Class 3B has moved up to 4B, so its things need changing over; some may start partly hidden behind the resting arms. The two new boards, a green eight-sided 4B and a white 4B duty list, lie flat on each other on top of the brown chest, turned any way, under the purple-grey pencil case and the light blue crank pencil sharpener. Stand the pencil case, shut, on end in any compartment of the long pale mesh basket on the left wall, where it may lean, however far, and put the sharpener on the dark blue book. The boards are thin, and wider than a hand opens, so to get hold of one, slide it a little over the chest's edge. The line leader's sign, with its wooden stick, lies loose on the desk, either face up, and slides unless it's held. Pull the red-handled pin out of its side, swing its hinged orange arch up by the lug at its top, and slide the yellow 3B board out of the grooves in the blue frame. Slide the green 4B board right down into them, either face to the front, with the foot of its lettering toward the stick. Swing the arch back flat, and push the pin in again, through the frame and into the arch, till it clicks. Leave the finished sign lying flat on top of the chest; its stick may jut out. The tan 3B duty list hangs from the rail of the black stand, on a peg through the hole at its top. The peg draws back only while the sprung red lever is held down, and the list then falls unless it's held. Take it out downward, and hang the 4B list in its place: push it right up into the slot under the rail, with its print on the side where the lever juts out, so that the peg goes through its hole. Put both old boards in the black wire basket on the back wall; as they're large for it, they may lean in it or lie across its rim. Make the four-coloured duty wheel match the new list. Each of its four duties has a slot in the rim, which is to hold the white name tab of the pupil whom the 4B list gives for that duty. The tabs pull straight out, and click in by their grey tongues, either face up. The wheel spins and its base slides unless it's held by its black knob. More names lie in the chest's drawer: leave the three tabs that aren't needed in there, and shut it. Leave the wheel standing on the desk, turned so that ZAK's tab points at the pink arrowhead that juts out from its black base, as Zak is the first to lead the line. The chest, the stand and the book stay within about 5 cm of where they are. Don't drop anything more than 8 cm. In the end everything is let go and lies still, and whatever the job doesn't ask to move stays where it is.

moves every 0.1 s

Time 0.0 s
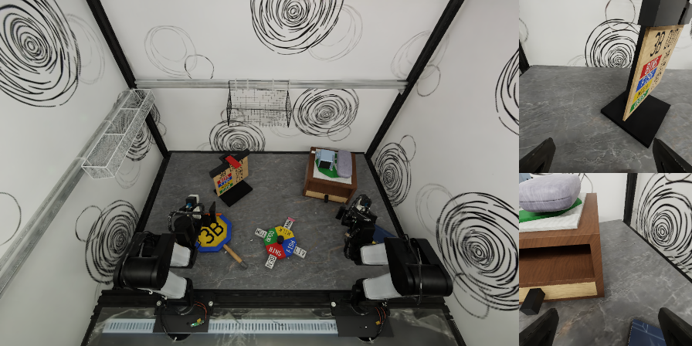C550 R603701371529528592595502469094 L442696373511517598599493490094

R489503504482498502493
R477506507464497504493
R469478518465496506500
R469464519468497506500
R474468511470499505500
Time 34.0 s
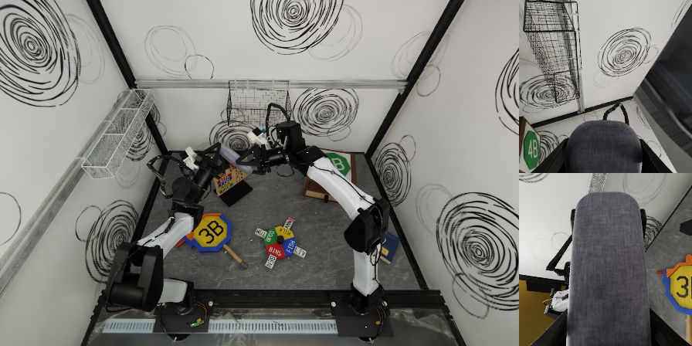C550 R483633369403519484512592537063 L468628385547462580487408463062

L500501500500500500495
L500501500500500500495
L500501500500500500505
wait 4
R500499499500500500523
R500499499500500500523
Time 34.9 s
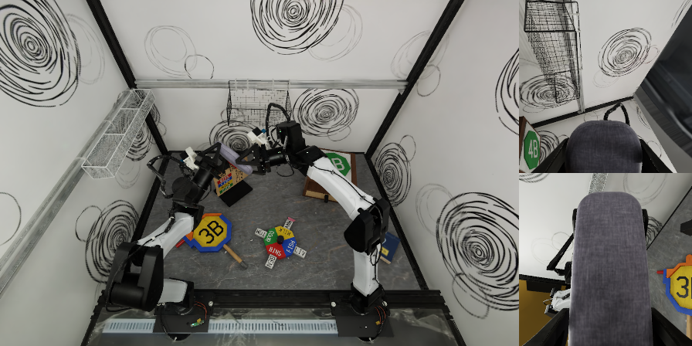C550 R483633369403518484511592537078 L468629386547462580487408463062

R500500499499500500515
L500499498
R500502499 L500498498
R500503499 L500499498
R513501501 L500498498
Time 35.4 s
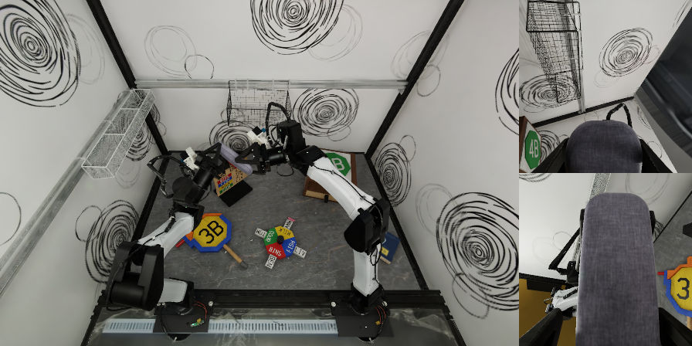C550 R483632369403518484510592538086 L468629386547462580487408464062

R525500503 L500498498
R536498505 L500498498
R541496503 L500499498
R530495495 L481502504494489513500
R516496489 L462506510488479526500
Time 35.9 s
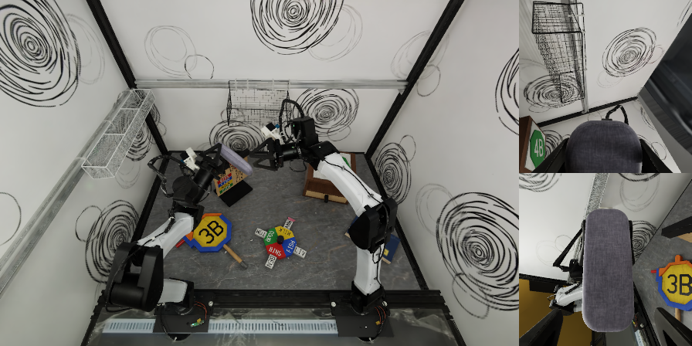C550 R495632375402517486511592537086 L467631387546468583494406467062

R500505502511507492500 L445490507488471532500
R490514517523516486500 L435471504492466533500
R484518527531521481500 L434464499492465532500
R482524532532523479500 L434467498489463531500
R484529535532522476500 L433468496487461529500
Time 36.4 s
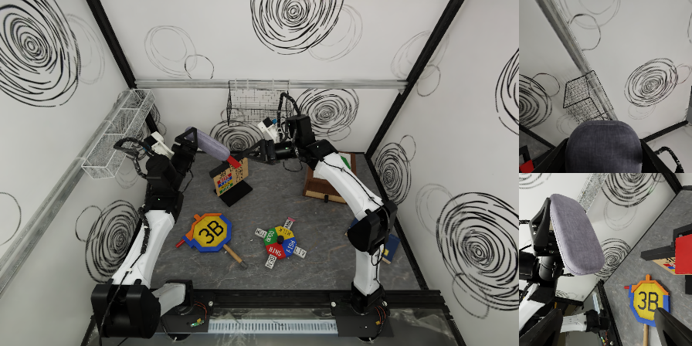C550 R490632379405530508529575560086 L444614388517484597540411478062

R485536540530522475500 L432465492487460528500
R486539542530522473500 L432463488487459528500
R488541541529521471500 L432462486487458527500
R490538539529521470500 L433467487484458526500
R492535537529521469500 L434470485483458524500
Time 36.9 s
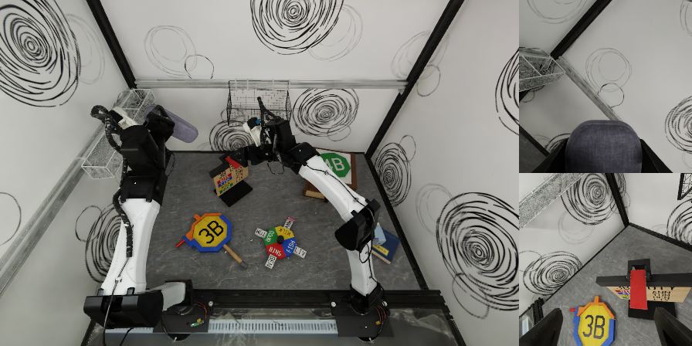C550 R481640390420544541557536573086 L421593385473490596569429512062

R490533531526518471500 L435471483482457523500
R486533526524515473500 L437472480482457522500
R493528519516511480500 L439475479480458520500
R501523513509509486500 L440478479479458519500
R507514511504507491500 L441485479477458517500
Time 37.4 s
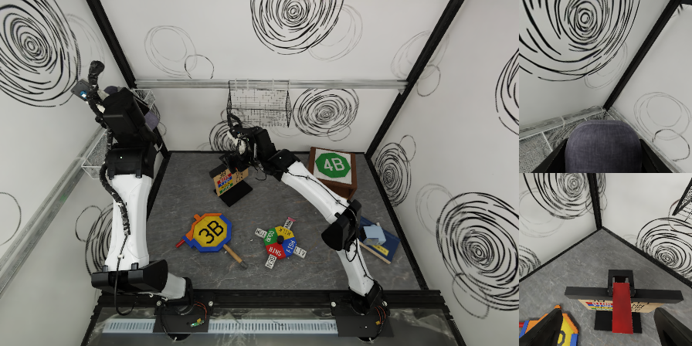C550 R475647395435548558569505573086 L399579381432492573567453557062

R507510509502506494500 L443491480475459515500
R505510507501505495500 L444499482473459513500
R504512506500504496500 L445503483472460511500
R504513505499504496500 L445512486473463508500
R503513505499503496500 L445517488475465505500
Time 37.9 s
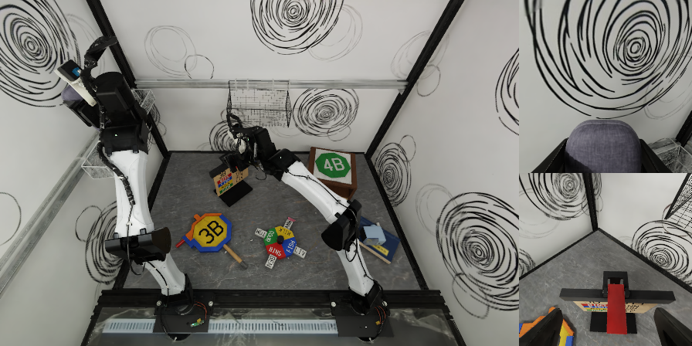C550 R475646396436547560570503572086 L377578379406494535535484592062

R503513505499503496500 L458522489480473503500
R503513505499503496500 L471523490486481501500
R503513505499503496500 L486524490492489500500
R503513505499503496500 L493523490497494499500
R503513504499503496500 L496519487501496499500
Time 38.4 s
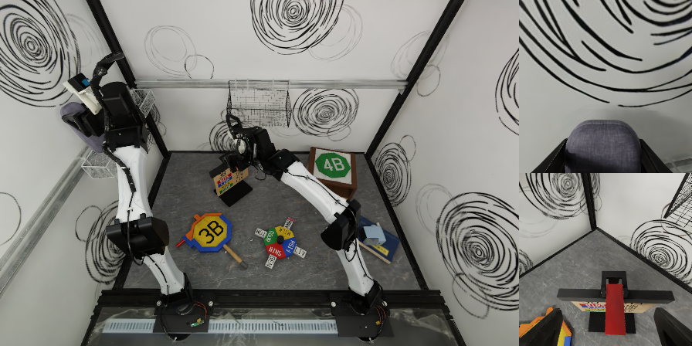C550 R476647397437548561571502571086 L368593381402499517517505598062

R503510502499503497500 L497513484504497499500
R502506501 L498509483507498498500
R502504500 L498510485507498497500
R501504499 L497512488506498496500
R501504499 L497515490505498496500
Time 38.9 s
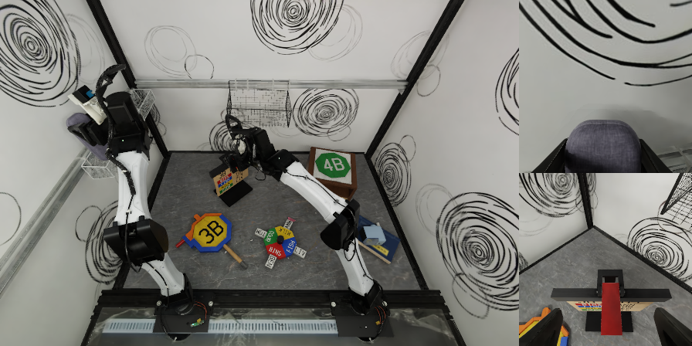C550 R476648397439549562572501570086 L367600379401502516516503599062

R501504498 L497519490503498495500
R501504499 L497520490502499495500
R501504498 L498512489502499496500
R501504498 L498509491500499497500
R500504498 L499509494498500497500
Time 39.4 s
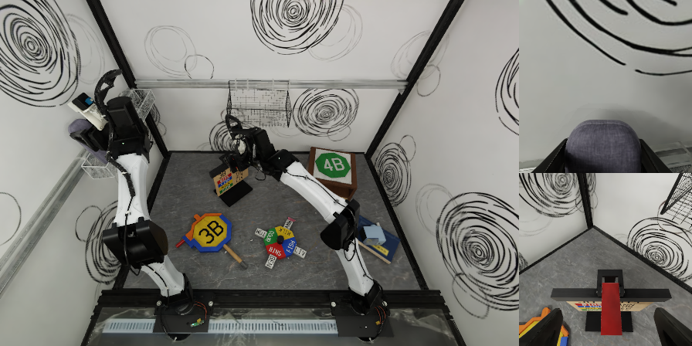C550 R476648398439549563572501569086 L366604378401504515515498599062

R501504498 L499509495497500497500
R501504499 L499508496497500498500
R501504499 L499508496496500498500
R500504498 L499508496496500498500
R500504498 L499508496496500498500
R501504498 L499508496496500498500
R501504499 L499508496496500498500
R501504499 L499508496496500498500
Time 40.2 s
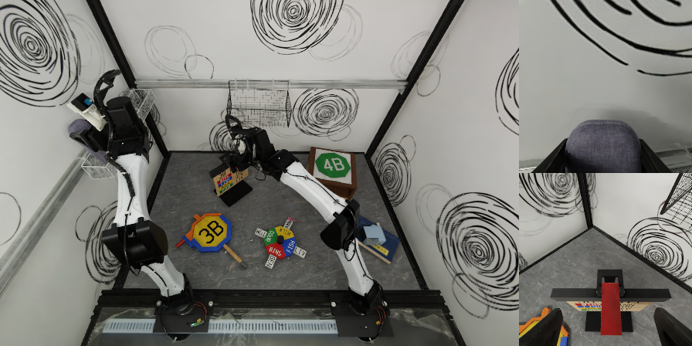C550 R476648398439549563572501569086 L366604377401505515515496599062

R500504498 L499508497496500498500
R500504498 L500508498496500498500
R500504498 L500508500496500499500
R501504499 L500507501496500499500
R501504499 L500507501495500499500
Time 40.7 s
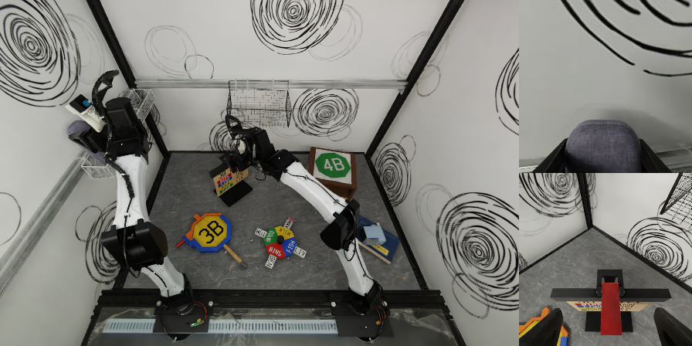C550 R476648398439549563572501569086 L366604376401505514514495599062

R501504499 L500507502495501499500
R501504498 L500507502495501499500
R501504499 L500507502495500499500
R501504499 L500507501495500499500
R501504499 L499507501495500499500
R501504499 L500507502495500499500
R501504499 L500507502495500499500
R501504499 L500507502495500499500
R501504499 L500507502495501499500
R501504499499500499460 L500507502495501499532
R501504499499500499460 L500507502496501499532
R500504499499500499473 L500504502498500499519
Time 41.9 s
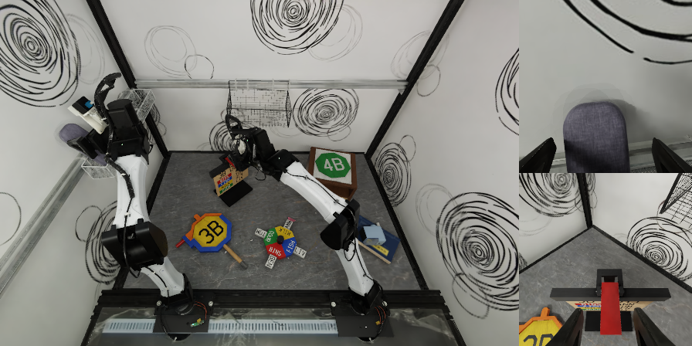C550 R476648398440549563572500569045 L366607376401507514514501599093

R500504499499500499494 L500498501
R500503499 L500495501
R501503499 L500493502503500501500
R501502500 L499492502504501501500
R500502500 L499492502505500502500
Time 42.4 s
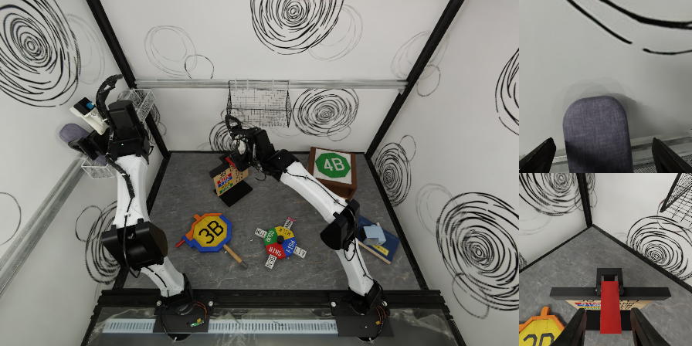C550 R476649397440550563572500569041 L366608376401509514515504599093

R500502499 L499491502505500502500
R500502499 L499491502505500502500
L518491499505500501500
L537490497505501501500
L555494497502508502500
L566496496500514502500
R500502500 L565502500500525502500
L563505509501535502500
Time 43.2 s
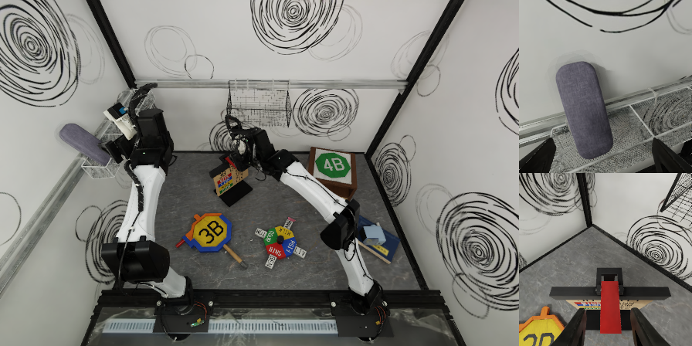C550 R477649397440550563572500569041 L389612377407511534535510593093

L558516518501542502500
L557521526502547501500
L555526530505550501500
L556527531507552501500
L556528529510553500500
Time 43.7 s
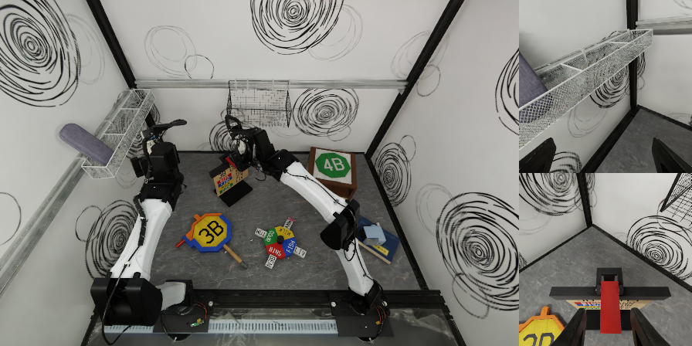C550 R477649397440550563572500569041 L409633382439518577580515559093

L555524527513553500500
L553522521514553500500
L555520516515553500500
L556517509516553500500
L556515504517553500500
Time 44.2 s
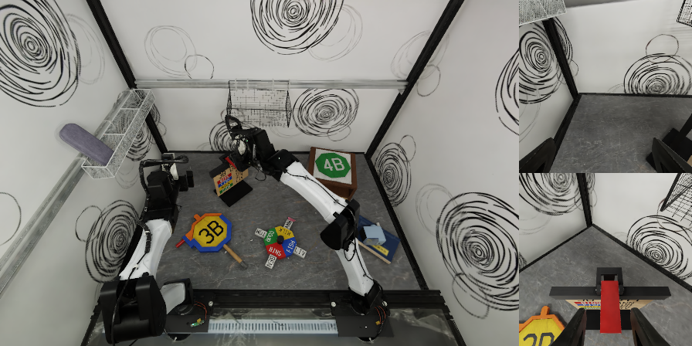C550 R477649397440550562572500569041 L423658386493522597600507505093

L554515499517552500500
L553519496516551500500
L553525494514551500500
L553528492514551500500
L548534496511546499500
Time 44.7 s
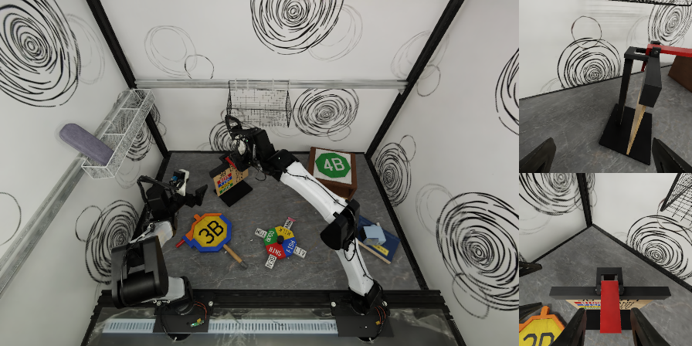C550 R477649397440550562572500569041 L439679385548518586587496452093

L543541499509542498500
L530521499510529500500
L518497500513519501500
L509474502517511503500
L504473505516507504500
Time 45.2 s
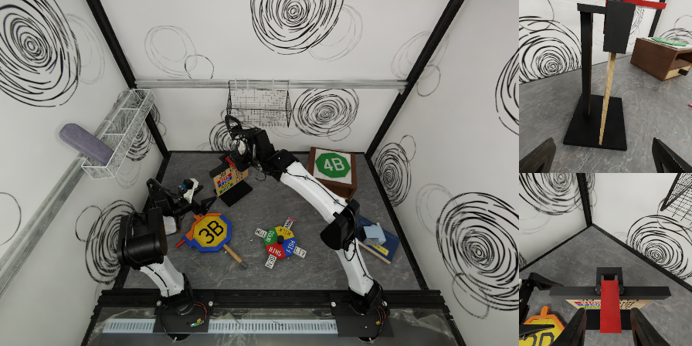C550 R477649397440550562572500569041 L447691383570516569571490430093

L503479505513505504500
L502483505511503503500
L502483505510503503500
L501484505510503503500
L501485505509503502500
